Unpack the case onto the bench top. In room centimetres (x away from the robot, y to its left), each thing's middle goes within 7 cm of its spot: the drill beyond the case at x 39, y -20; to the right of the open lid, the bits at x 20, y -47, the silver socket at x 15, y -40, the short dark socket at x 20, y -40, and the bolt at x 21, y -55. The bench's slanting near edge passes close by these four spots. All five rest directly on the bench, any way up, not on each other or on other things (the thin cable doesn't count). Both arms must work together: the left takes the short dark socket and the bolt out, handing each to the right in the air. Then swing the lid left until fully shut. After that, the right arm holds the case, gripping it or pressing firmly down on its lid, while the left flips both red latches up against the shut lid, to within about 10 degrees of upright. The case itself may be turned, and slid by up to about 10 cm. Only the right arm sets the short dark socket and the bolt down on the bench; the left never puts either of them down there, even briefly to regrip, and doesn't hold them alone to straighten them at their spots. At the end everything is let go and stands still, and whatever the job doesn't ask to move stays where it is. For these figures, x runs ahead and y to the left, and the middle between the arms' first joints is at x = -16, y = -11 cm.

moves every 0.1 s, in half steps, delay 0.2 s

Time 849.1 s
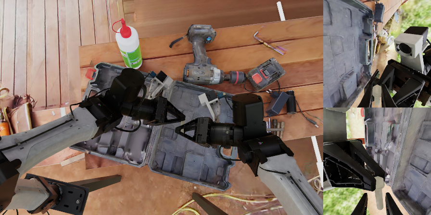C575 R512656275413547513547588493028 L516655284592538487538407495015

R500498500503498501489
R500498500501500502489
R500498500500500500489
L500502500500500500520
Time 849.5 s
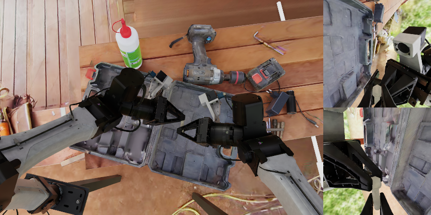C575 R512657275413548513548588493011 L516655284592538487537407495015

L500502500500500500520
L500502500500500500518
hold
hold
hold
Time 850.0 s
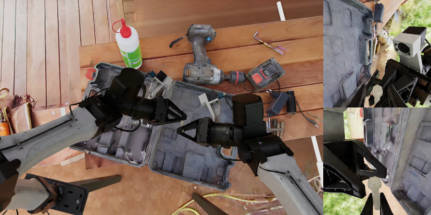C575 R512657275413548513548588493011 L516655284592538487537407495035

R527488498 L474490504
R554478493 L446480509
R577468489501498497490 L423470509
R559472487 L435482500
R559482481503494489490 L443492494497502509465
R564496477502492480490 L448500494497498516465
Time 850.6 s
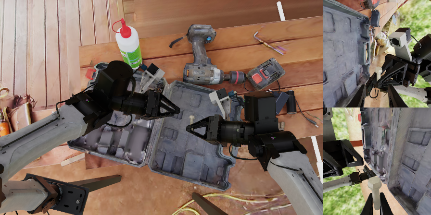C575 R522654277415550516549586491011 L508647289593535492535407491035

R580502482502492474490 L444490502499494517486
R595514488502496468490 L446472520508488518500
R596528483498494463490 L453464530513484521500
R594536479496494461490 L458468533514482525500
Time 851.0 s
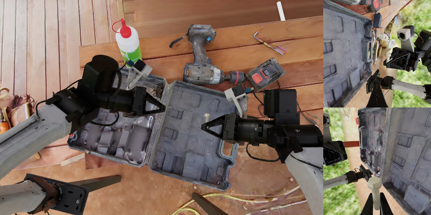C575 R532652278420557517557582494011 L501644289591540495540409490000

R597536481496494461490 L456474533513480527500
R599534482496494461490 L454480534511478528500
R598532484496494461490 L452480535511478528500
R598532484495494460490 L451478535511478528500
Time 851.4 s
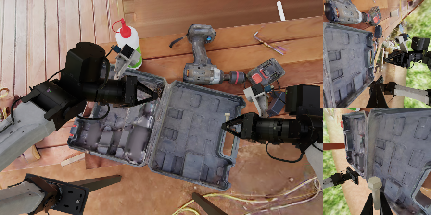C575 R547655278431570517571571495011 L497635295588548508548414484000

R597530483493494460490 L451474537513478527500
R597530483494494462490 L451474537513478527500
R600530484494494462490 L451474537513478527500
R600530484494494462490 L449474538514476529500
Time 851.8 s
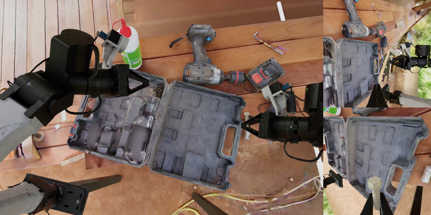C575 R562658279445582519582557495011 L491628302581554522558421481000

R599528486494496462490 L449474538516476529500
R599526486494496462490 L459490524509482522500
R599526488494496462490 L470506512501488516500
R601526488494496462490 L480518502496492512500
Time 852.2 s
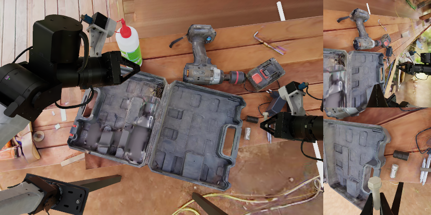C575 R576661280460590519591541496011 L486621308573559536567429479000

R602526490493496460490 L485514501496496508500
R602526491495496460490 L488510502497496505500
R604524495496496461490 L490508501
R606524496498498461490 L492506501
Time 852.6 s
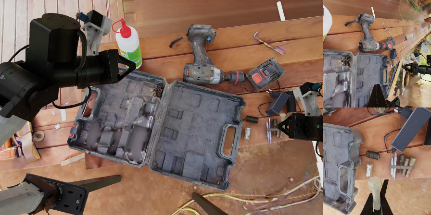C575 R591664280477596518597525495011 L485622308570561537570431481000

R609524498497498459490 L496504499
R602522498497498459490
R598534497494498462490
R596544498491498467490
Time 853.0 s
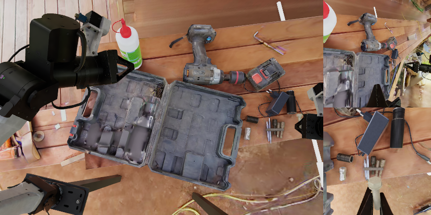C575 R605667281494598519600507495011 L484623308569563537571432483000

R579544497491498473490
R555554494485498486490
R534556493484498495490
R521560493481498500490
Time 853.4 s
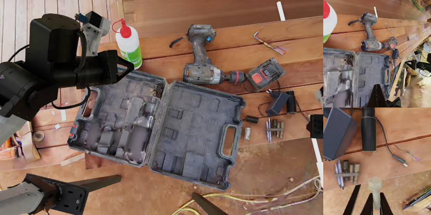C575 R616673281505599516600495496011 L484623308568563537571432483000

R517556488482498502490
R515544487486500502490
R515528487490500501490
R512524485490500501490
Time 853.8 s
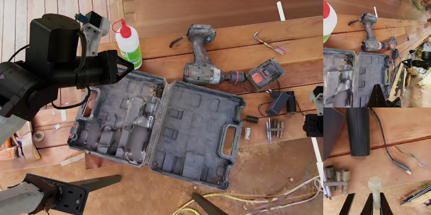C575 R617682282503600508600497497011 L484623308568563537571432483000

R510522486490500501490
R506526485490500501490
R505526484488500502490
R505526484490500501490
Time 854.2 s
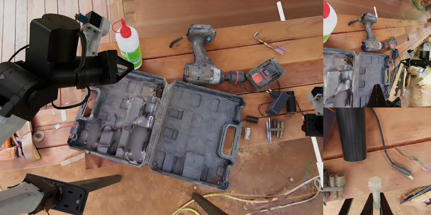C575 R618685282502600506600498497011 L484623308568563537571432483000

R505526484490500501490
R505520484490500501490
R504516482492500501490
R505510484492500501490
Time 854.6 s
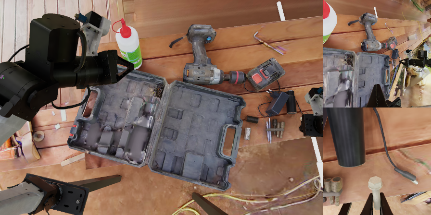C575 R618688282501600504600499497011 L484623308569563537571432483000

R505508484493500498490
R505506484493500498490
R504508482493500498490
R503508482494500500490
R501508485494500500490
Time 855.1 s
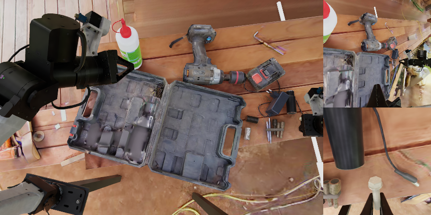C575 R618688282501600504600499497011 L484623308569563537571432483000

R500508487
R497506491
R495506491
R496504493
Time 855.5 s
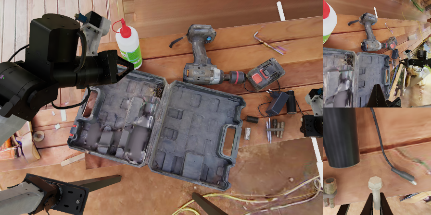C575 R619689282502600503600498497011 L484623308569563537571432483000

R496502495
hold
hold
hold
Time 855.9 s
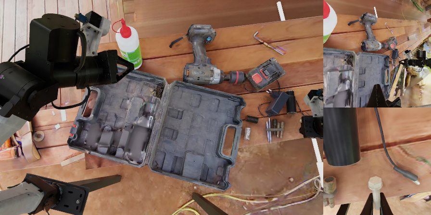C575 R619689281501600502600499497011 L484623308569563537571432483000

hold
R498508501499500503490
R496516501497500503490
R498516501
R499508503
R501500504500500500517
R502500506500500500517
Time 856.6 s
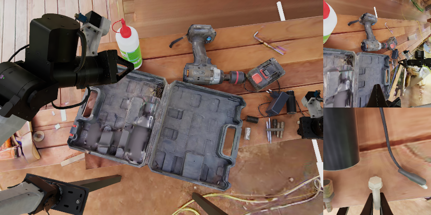C575 R618691280500600499600500497011 L484623308569563537571432483000

R501500504500500500515
R499500504
R499500504
R499500504
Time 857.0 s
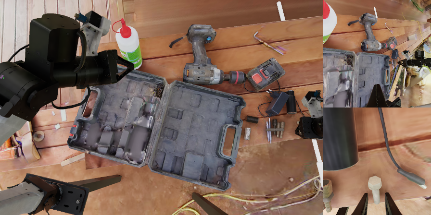C575 R619691280500600499600500497027 L484623308569563537571432483000

R500452506513500494500
R500404506525500486500
R482376502534502487534
R466360501542504488534
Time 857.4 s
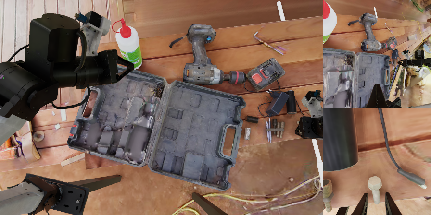C575 R618690279500600500600500497027 L484623308569563537571432483000

R451394497535508510518
R439436495525510530500
R423472492518510547500
R410484483514512554500
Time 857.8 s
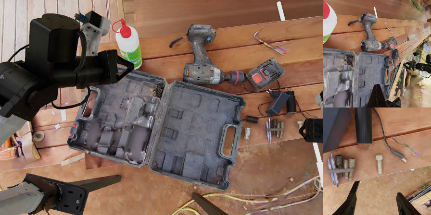C575 R614672279502599516600499495061 L484623308569563537571432483000

R402482478514514556500
R400474478516514556500
R399468483521514556500
R402468484521514556500
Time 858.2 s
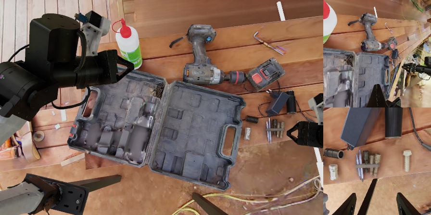C575 R601674275477596518596525490061 L484623308569563537571432483000

R402470484519516557500
R401470486519516557500
R403468488521516556500
R406466491523516556500
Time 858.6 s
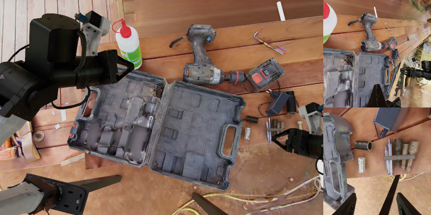C575 R587674270453585524585551485061 L484623308569563537571432483000

R411470498523516556500
R417472504525514555500
R416488515520510540500
R417500523519504525500
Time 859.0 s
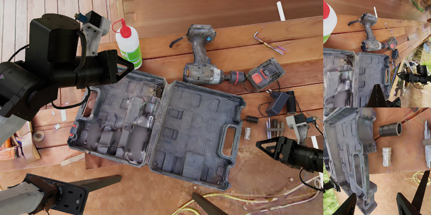C575 R574674266435569531567572480061 L484623308569563537571432483000

R417506530517500513500
R440500530515502508500
R456500532511498507500
R462500532506494506500
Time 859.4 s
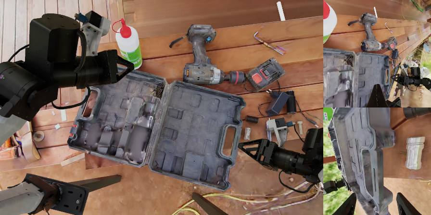C575 R561679266428562530559578481061 L484623308569563537571432483000

R460504526503488508500
R465504520501488508500
R473498520504490507500
R477494518506492506500
